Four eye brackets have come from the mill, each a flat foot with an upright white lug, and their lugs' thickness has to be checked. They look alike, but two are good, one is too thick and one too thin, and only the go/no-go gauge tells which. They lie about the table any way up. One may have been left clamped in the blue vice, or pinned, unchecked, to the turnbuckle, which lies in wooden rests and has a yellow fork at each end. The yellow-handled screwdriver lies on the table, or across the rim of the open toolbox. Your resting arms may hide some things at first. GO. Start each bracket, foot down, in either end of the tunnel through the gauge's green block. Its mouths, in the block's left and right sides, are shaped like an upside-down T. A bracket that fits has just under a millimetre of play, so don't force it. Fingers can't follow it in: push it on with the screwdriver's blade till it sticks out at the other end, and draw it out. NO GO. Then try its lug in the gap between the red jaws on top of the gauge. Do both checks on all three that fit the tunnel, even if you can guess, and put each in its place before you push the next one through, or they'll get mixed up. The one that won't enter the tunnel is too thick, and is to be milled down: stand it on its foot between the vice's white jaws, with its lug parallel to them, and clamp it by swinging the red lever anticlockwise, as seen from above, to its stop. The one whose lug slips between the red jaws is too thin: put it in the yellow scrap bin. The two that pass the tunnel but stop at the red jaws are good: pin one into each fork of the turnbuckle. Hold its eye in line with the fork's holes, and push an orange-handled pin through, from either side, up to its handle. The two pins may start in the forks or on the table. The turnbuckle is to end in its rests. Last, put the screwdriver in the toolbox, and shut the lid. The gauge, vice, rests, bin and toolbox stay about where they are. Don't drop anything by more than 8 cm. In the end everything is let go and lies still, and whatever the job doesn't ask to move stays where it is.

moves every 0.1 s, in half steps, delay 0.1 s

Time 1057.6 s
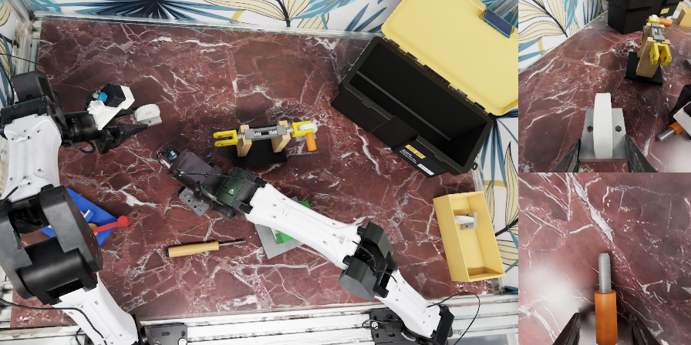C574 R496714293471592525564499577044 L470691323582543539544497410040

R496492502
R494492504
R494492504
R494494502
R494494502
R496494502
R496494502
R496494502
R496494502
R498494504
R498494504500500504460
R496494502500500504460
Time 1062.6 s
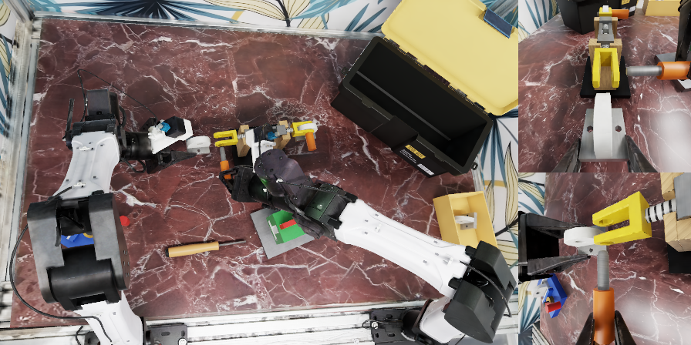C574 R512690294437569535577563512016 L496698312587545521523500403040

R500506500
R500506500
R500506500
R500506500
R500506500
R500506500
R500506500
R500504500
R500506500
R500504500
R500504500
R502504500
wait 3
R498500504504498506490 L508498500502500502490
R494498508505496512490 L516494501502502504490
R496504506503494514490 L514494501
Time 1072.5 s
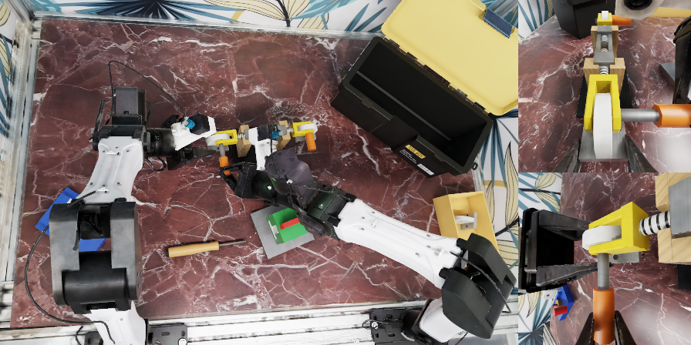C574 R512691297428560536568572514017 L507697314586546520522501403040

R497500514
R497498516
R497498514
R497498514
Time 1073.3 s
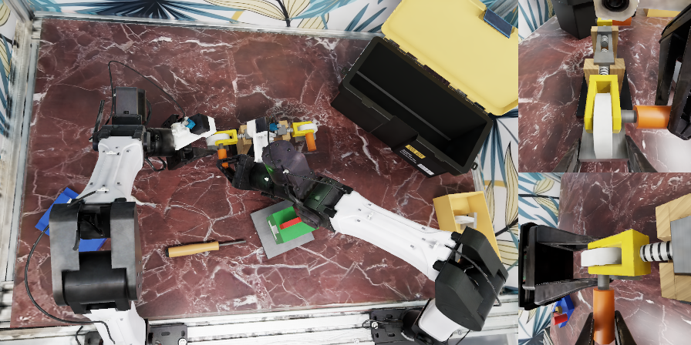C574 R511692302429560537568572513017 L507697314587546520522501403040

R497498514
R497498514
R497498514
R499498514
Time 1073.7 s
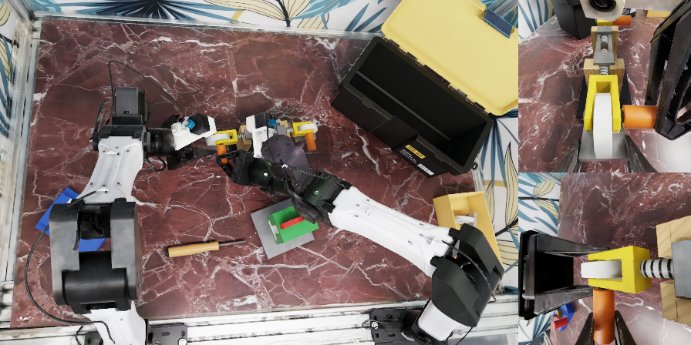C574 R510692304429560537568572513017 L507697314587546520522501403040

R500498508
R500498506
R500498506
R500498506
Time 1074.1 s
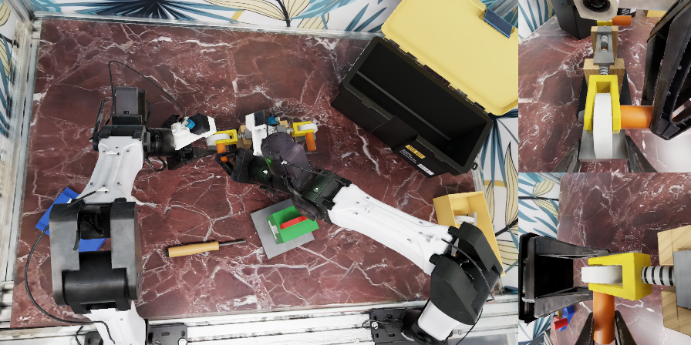C574 R510692305429560536568572513017 L507697314587546520522501403040

R500498506
R500498506
R500498506
R500498506
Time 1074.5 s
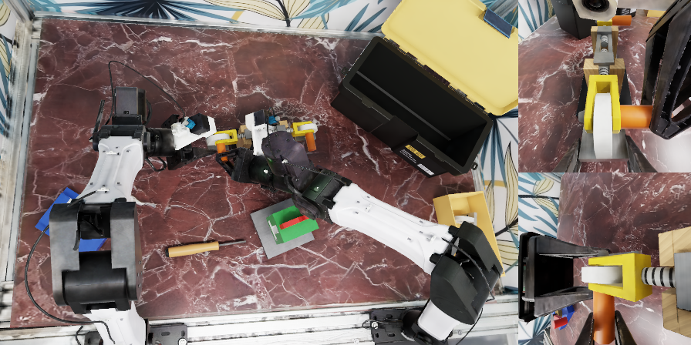C574 R510692305429560536568572514017 L507697314586546520522501403040

R500500500500500500500
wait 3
L500500500502500500514
L500500500502500500512
L500500498500500500511
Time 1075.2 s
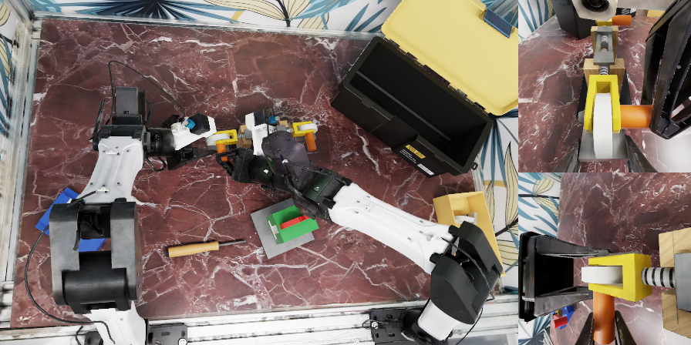C574 R510692305428560535568572514017 L507697314586546520522501403045

hold
hold
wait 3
L481490485496502500500
L463484470492504500500
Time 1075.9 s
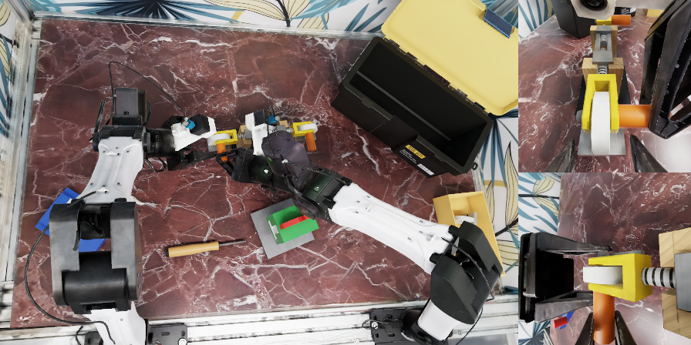C574 R510692305428560535568572514017 L507697314587546520522501402051

L443476469492504500500
L431466475492502500500
R500500500500500500514 L431470477494504504500
R500500500500500500511 L433476481494504510500
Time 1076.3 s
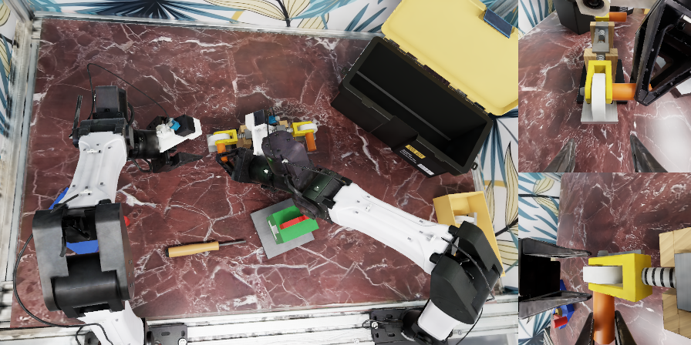C574 R510692305428560535568572514019 L498694311586548519522500402051

R502502500500500500506 L433484485493504512500
R502506494 L428496489491502516500
R516494491 L432506493493502516500
R528480491 L438516497491502516500
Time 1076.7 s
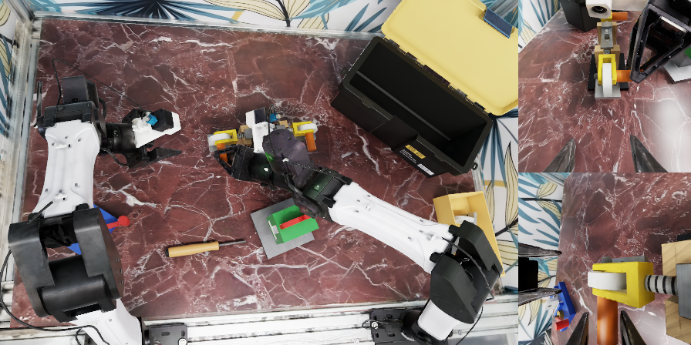C574 R510691306428559537567573514028 L487688312582552521522505403051

R541466484496498496500 L462526494490502510500
R547450474496498496500 L478528493488502505500
R556434453498490492527 L490526490488502501500
R565434435501482488527 L494524492488502499500
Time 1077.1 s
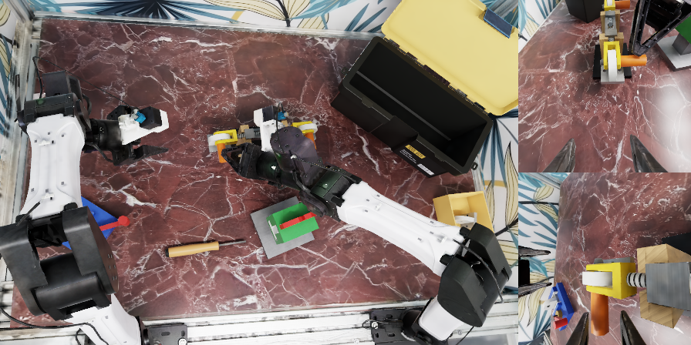C574 R515688306430561537569572513034 L482687312580557522522507403051

R562464421509450470514 L494524496490502500500
R554492413516418457500 L492524496490500500500
R536516416521400447500 L494520498492500500500
R526518417523394445500 L494510498
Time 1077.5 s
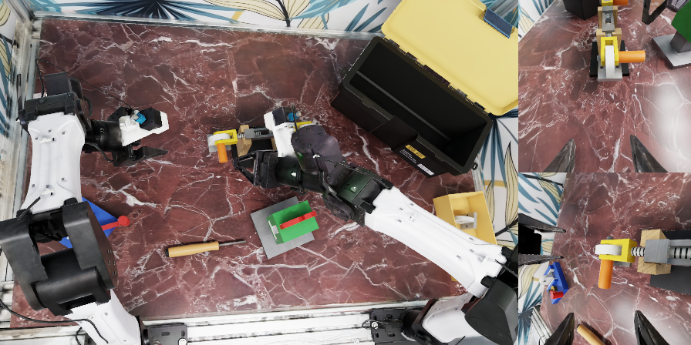C574 R522680299431567528572561533054 L481690311580557519521504402051

R512524414523392447500
R510538408519390445500
R507542404517392445500
R501538398517392445500
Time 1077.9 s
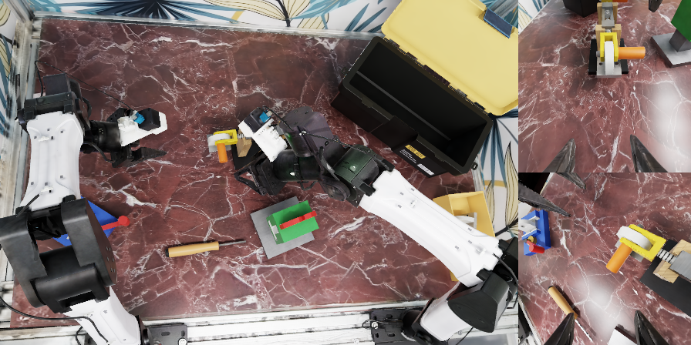C574 R521679295440579510558535574054 L481690311580557518521502402051

R499536396517396445500
R503536402521402443500
R491538405523412447500
R480538409524420453500
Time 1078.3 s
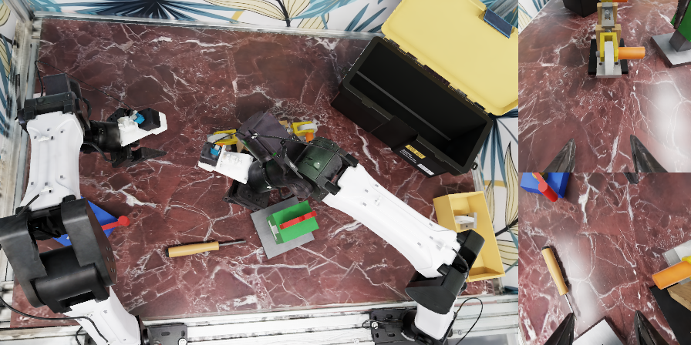C574 R514682285456590498521512597054 L481690311580557518521502402051

R465548392518436465500
R458558378511450473500
R466572380503470480500
R469576394501484488500
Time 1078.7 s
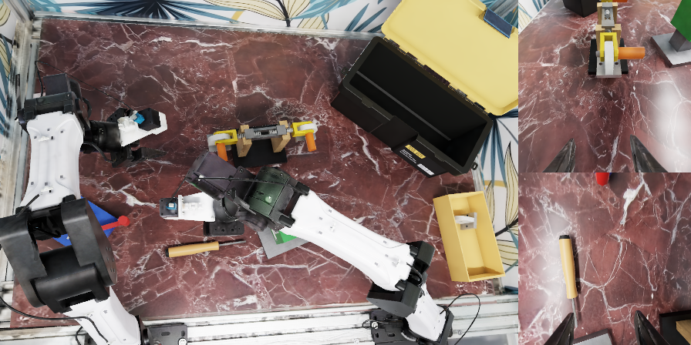C574 R503688271468595499489498599054 L481690311580557518521502402051

R491576428497496488500
R504564452495502488500
R507530476494506494500
R509518480494504494500
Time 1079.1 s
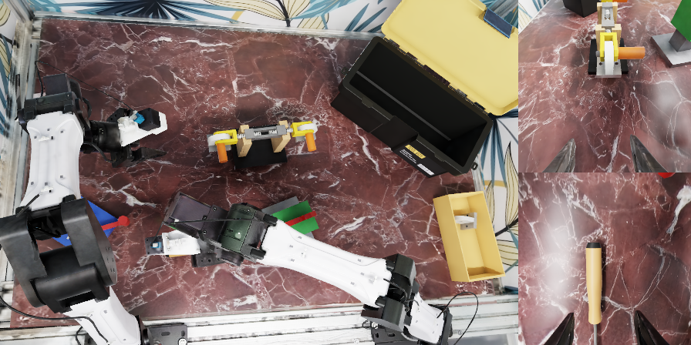C574 R500699261473596498483497598054 L481690311580557518521502402051

R515514479492504492500
R517512479492502492500
R517512477492502490500
R519512477492502490500
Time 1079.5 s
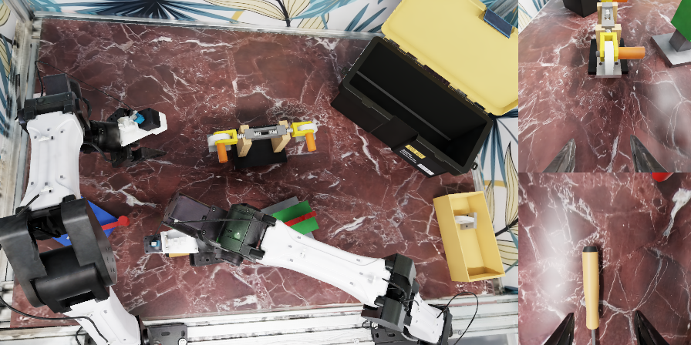C574 R499699261472596499484497599054 L481690311580557518521502402051

R517512477492500492500
R515510481494500492500
R511504487496500496500
R504496492
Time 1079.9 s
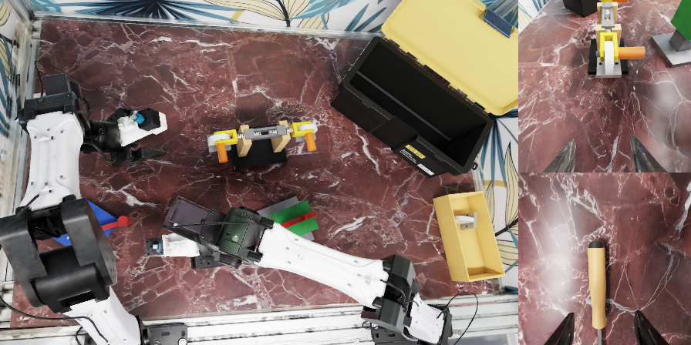C574 R501701259475597497485499599054 L481690311580557518521502402051

R500496496
R498492498
R496488500
R496488500
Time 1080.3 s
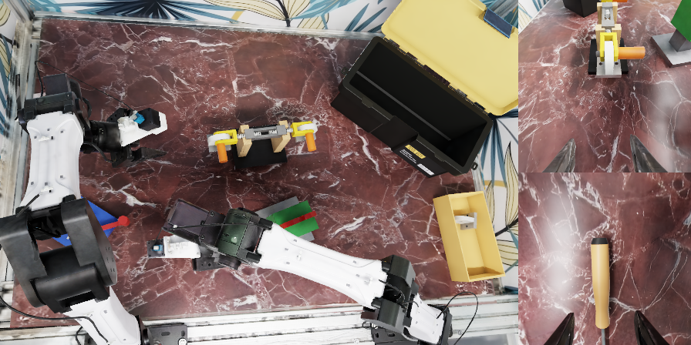C574 R502702258477597496485500599054 L481690311580557518521502402051

R496488500
R496488502
R496486502
R496486502
R498488502
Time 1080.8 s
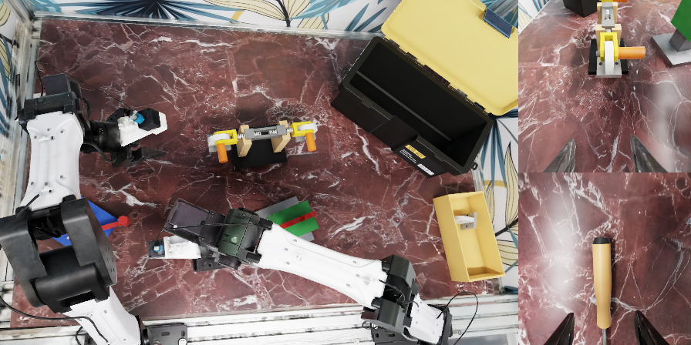C574 R502702258477597496485501599054 L481690311580557518521502402051

R498492502
R498496502
hold
hold
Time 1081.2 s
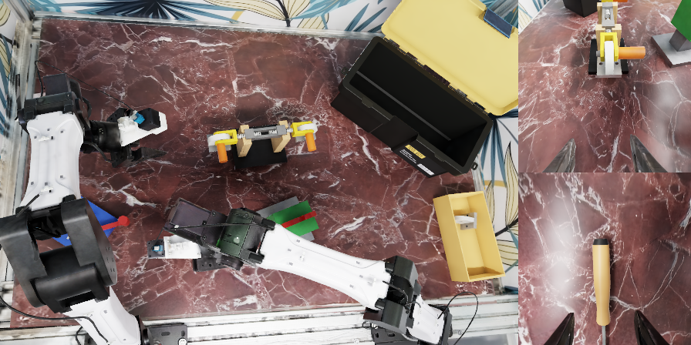C574 R501701258476597496485500599054 L481690311580557518521502402051

hold
R494520498
R488538495
R486554493498502498500
R490566492
R492574492498502494500
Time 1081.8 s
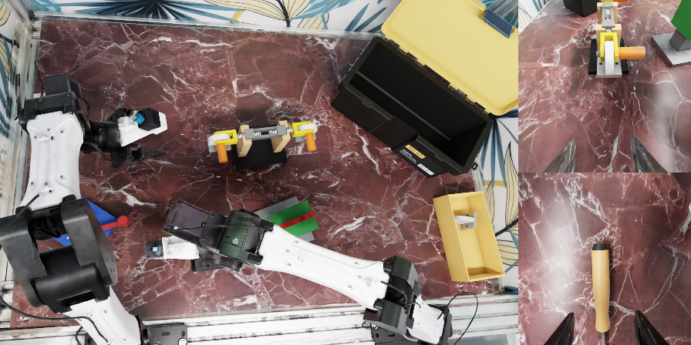C574 R500702258474596497485499599054 L481690311580557518521502402051

R494582492496502492500
R494582494496502492500
R494582496496502492500
R500570494496502492500
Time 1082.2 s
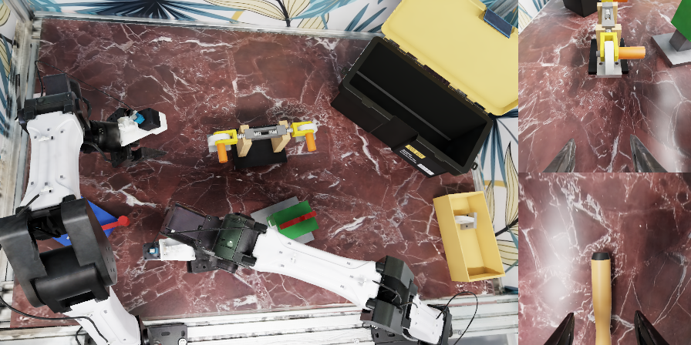C574 R498706258473596497485499599054 L481690311580557518521502402051

R502560494496502492500
R504550494496502492500
R504548494496502492500
R506548494496502490500
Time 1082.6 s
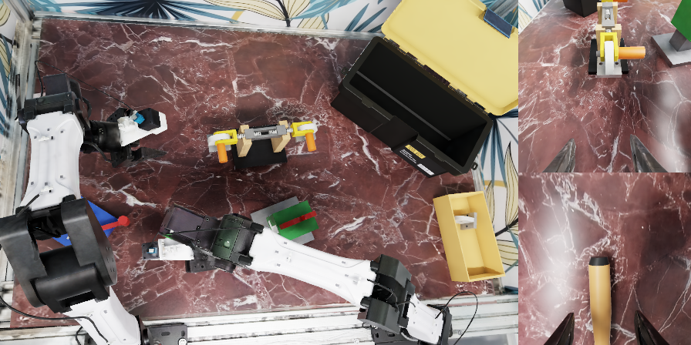C574 R497708258472596497485499599054 L481690311580557518521502402051

R508548492496502490500
R508542494496500490500
R504524496498500494500
R502508500
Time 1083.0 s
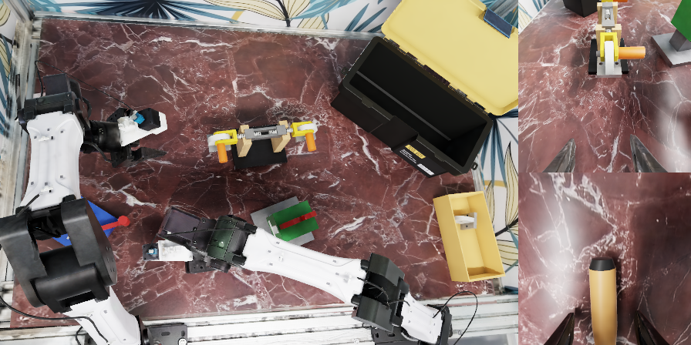C574 R498714257476597496485501599054 L481690311580557518521502402051

hold
hold
R500498502500500500460
R500498502500500500460
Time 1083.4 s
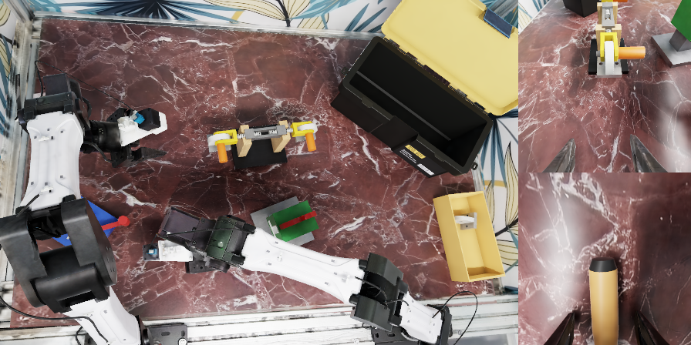C574 R498715257476597496485501599045 L481690311580557518521502402051

R498498502500500500464
R500500500500500500479
R500500500500500500479
R500500500500500500479
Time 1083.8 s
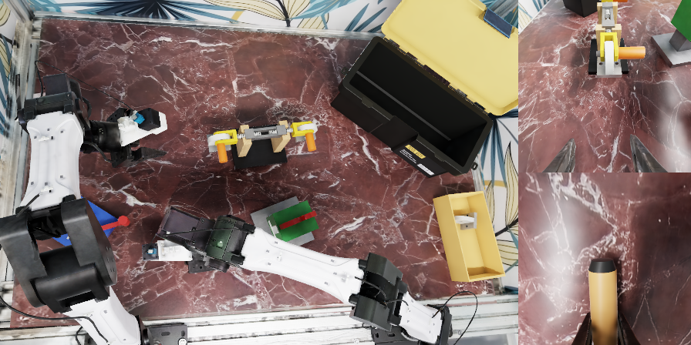C574 R498714257476597496485501599021 L481690311580557518521502402051

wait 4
R504480500500504498490
R508460500500506496490
R518438503506526492490
R526424505514546491490
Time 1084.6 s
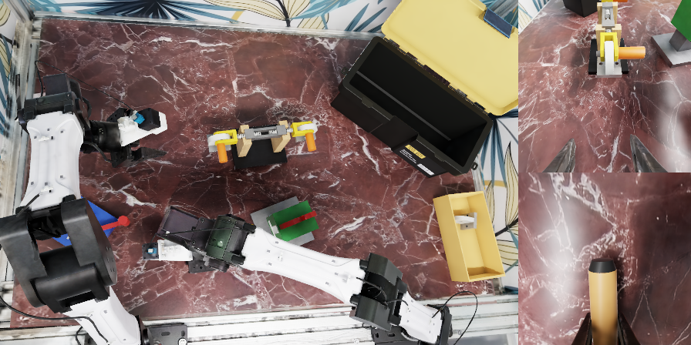C574 R498712257477597496488501599021 L481690311580557518521502402051

R550394498519552487490
R566352497521552489490
R578312510522544497490
R587294522522540503490
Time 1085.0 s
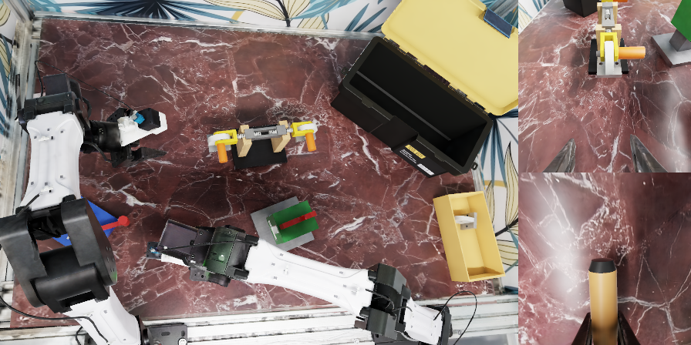C574 R504704254487599504508497600021 L481690311580557518521502402051

R604310541522538505490
R616334552520536503490
R629364570518534501490
R642386587516534499490
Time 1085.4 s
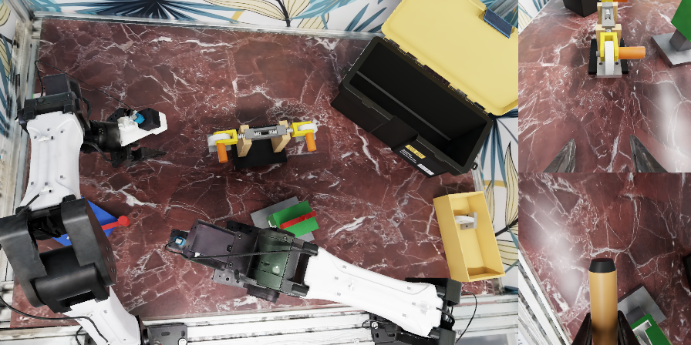C574 R516678257484598513524491597021 L481690311580557518521502402051

R651410597516528495490
R653420600516522495490
R653436604516516495490
R651448605514510495490
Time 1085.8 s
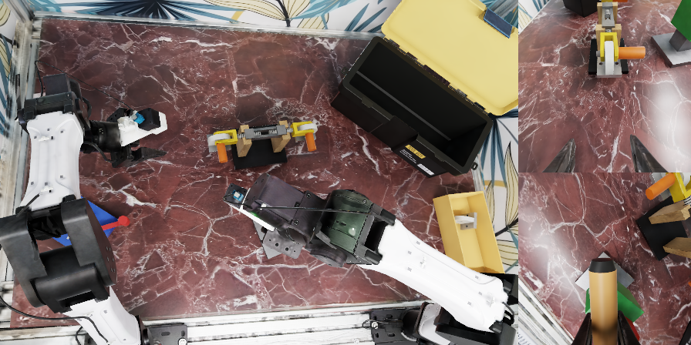C574 R536666272489597519540487591021 L481690311580557518521502402051

R647462609514506497490
R643470611514504497490
R637478611514500499490
R627482612516498501490
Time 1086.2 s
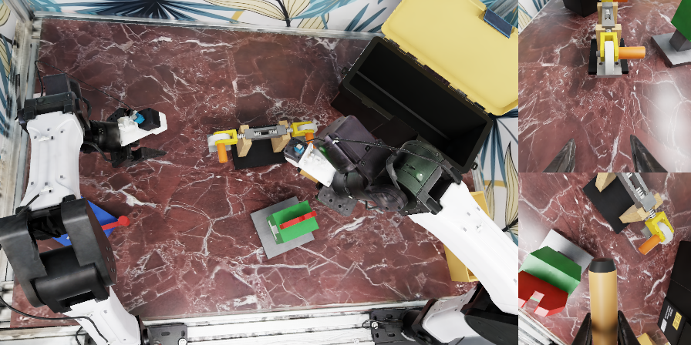C574 R560664290495597522548483586021 L481690311580557518521502402051

R623490610514498501490
R621494610514498503490
R619500610512496503490
R617512612510496500490
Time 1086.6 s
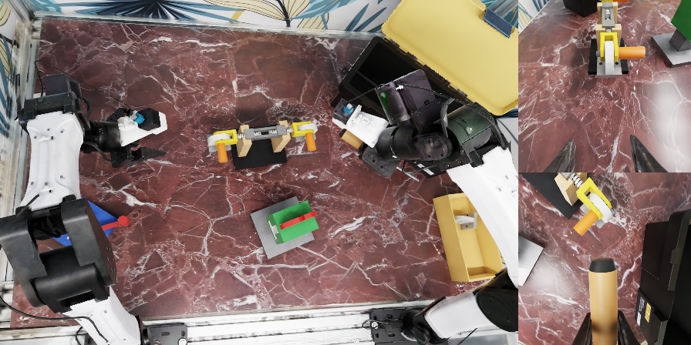C574 R582665308497597525554480582021 L481690311580557518521502402051

R611524615508496498490
R608526619510496500490
R610522619512496501490
R612520618512498501490
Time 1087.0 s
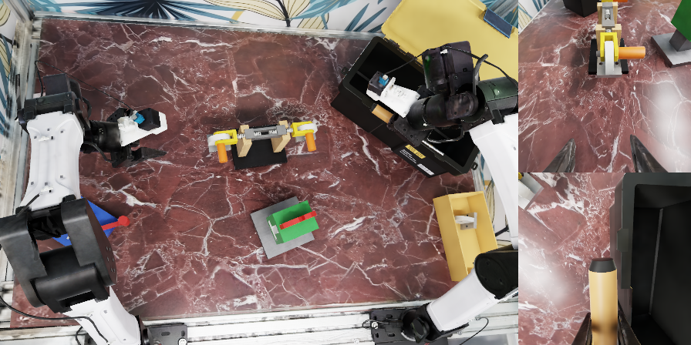C574 R602672326499597525558480579021 L481690311580557518521502402051

R603518605512498501490
R594520591510498500490
R571516564508494500490
R554510545506494500490
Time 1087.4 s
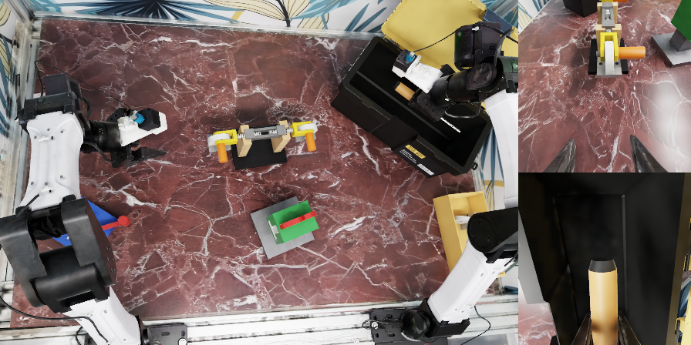C574 R619678343499596528561478576021 L481690311580557518521502402051

R529498521504492500490
R512490511504494500490
R506486502504494500490
R506486500
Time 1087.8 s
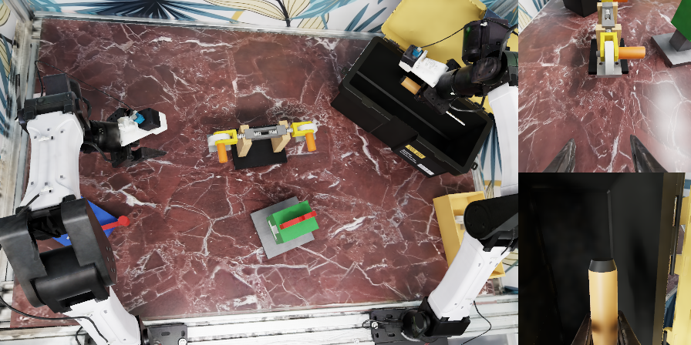C574 R623680347499596529560477577021 L481690311580557518521502402051

R506486500
R506486500
R506486500
R506486500
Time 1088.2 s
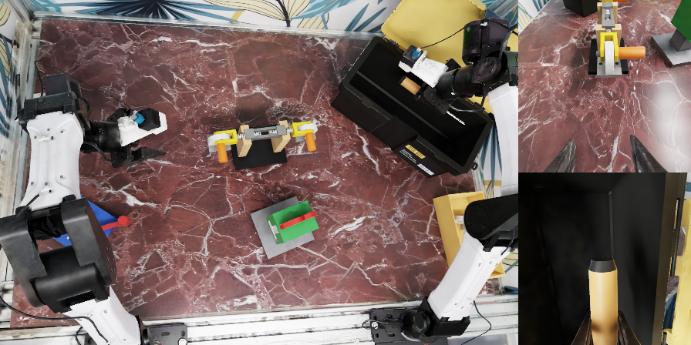C574 R623680347498596529558477578021 L481690311580557518521502402051

R506486500
R502488500
R500488500
R498488500
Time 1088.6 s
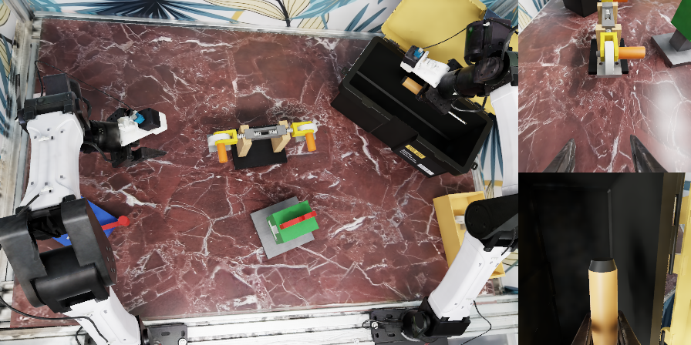C574 R624680347498596529558477578021 L481690311580557518521502402051

R498488500
R500488500
R500488500
R498490500
R498492500
R498494500
hold
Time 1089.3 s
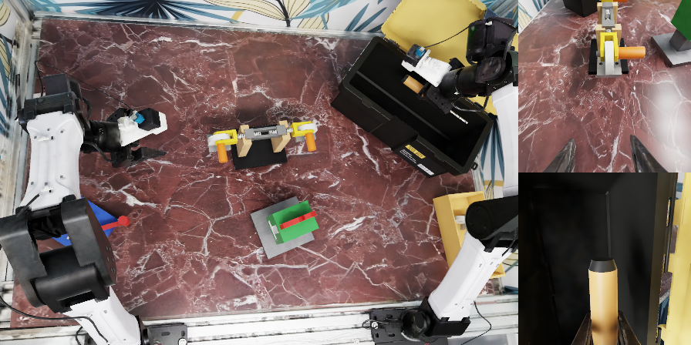C574 R624679347498595531558476578021 L481690311580557518521502402051

hold
hold
hold
hold
hold
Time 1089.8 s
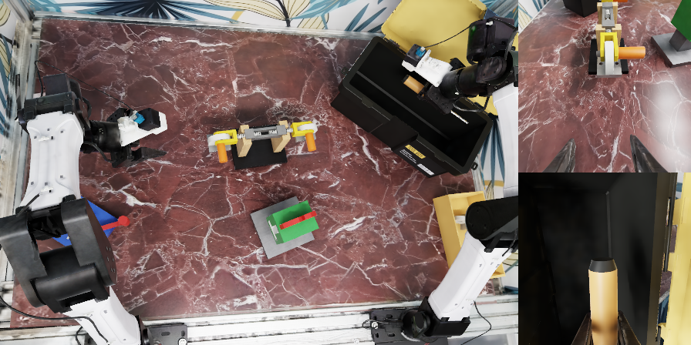C574 R624679347498595530558476578021 L481690311580557518521502402051

hold
R504520504502500502490
R506536508
R506556504500500504490
R508564504
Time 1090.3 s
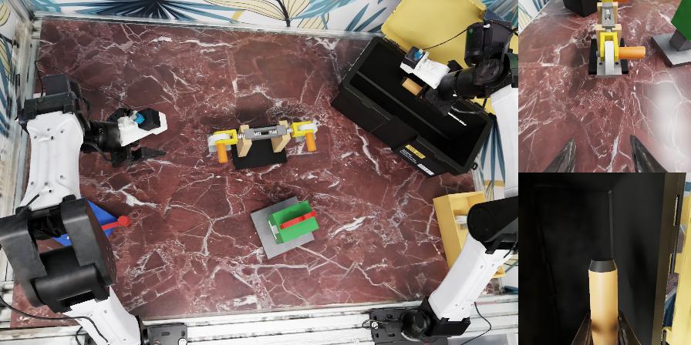C574 R624681347497595530558477578021 L481690311580557518521502402051

R510566504500500504490
R510562506502500504490
R510558510504500504490
R510564508
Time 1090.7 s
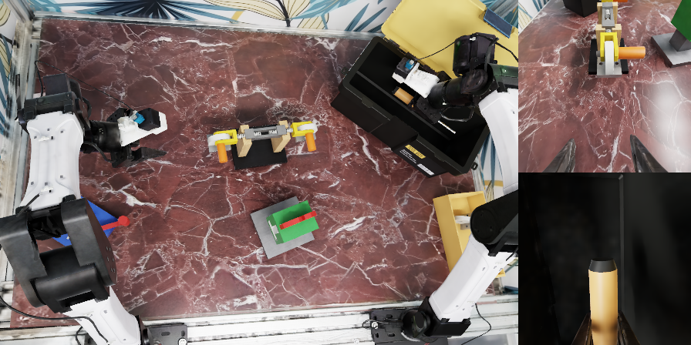C574 R625692346496596527559481578021 L481690311580557518521502402051

R508564508502500502490
R506564510
R506568508
R506578504500498502490
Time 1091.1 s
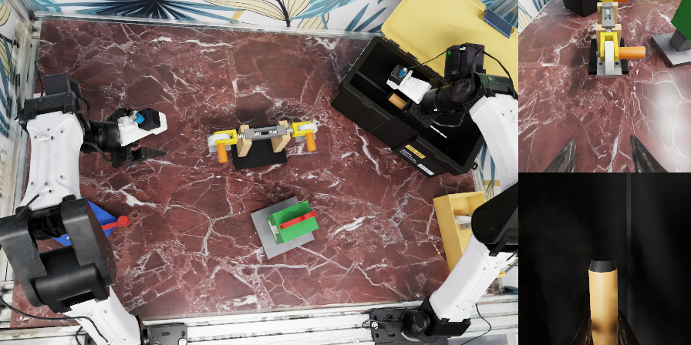C574 R625700346495596528559481578021 L481690311580557518521502402051

R506580500496498502490
R506578500
R506570496494500502490
R504568492490500502490
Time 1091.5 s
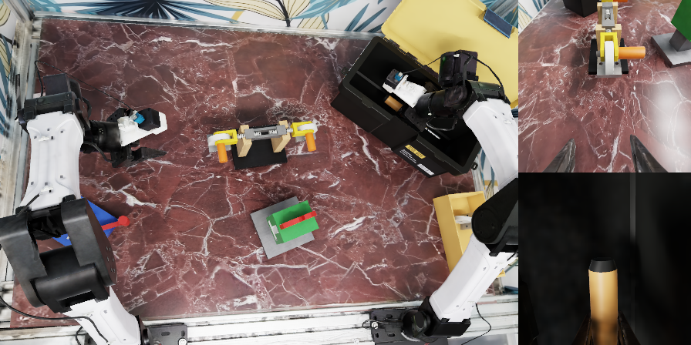C574 R626705347495595530559479578021 L481690311580557518521502402051

R504558492490500502490
R504554490490500502490
R504550490490500502490
R504550490490500502490
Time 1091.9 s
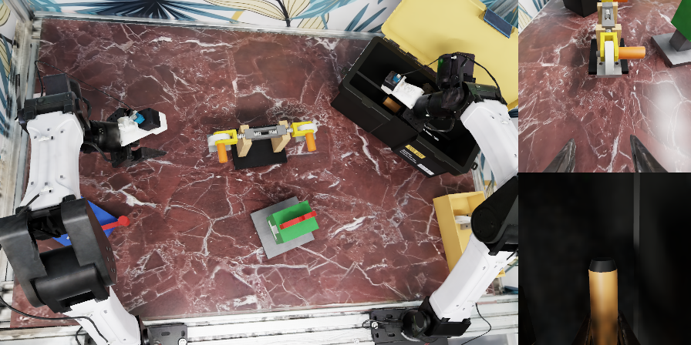C574 R626706347494595530559479578021 L481690311580557518521502402051

R504546490490500500490
R502532490494500500490
R500514494
hold
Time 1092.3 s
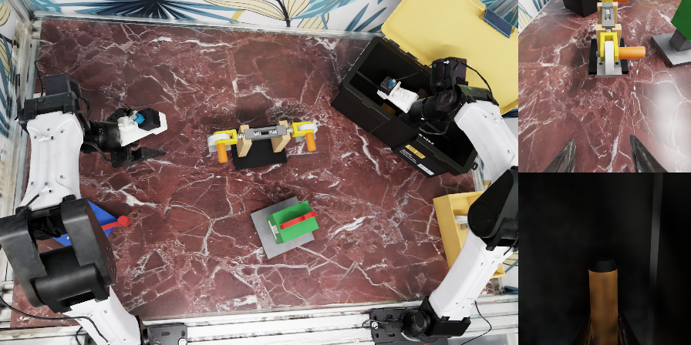C574 R626713346494596526560483579021 L481690311580557518521502402051

hold
R500498498
R500498496
R500496498
R500498496
R500496496
R500498496
hold
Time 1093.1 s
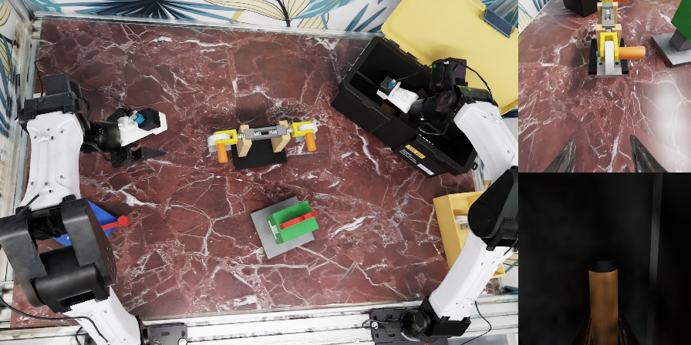C574 R626713346494596526559483578021 L481690311580557518521502402051

hold
hold
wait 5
R502496500498500500514
R502496500498500500513
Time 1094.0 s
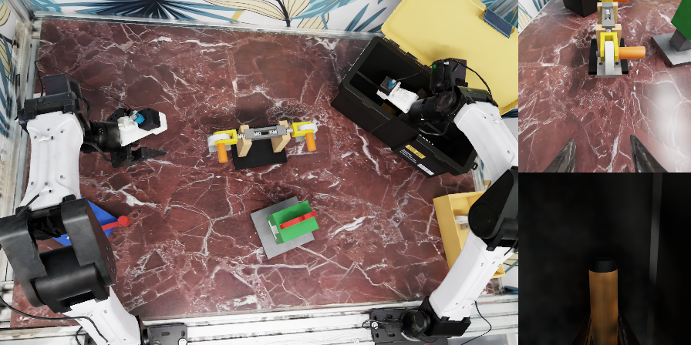C574 R626713346494596527559482578021 L481690311580557518521502402051

R500496500498500500512
hold
hold
hold
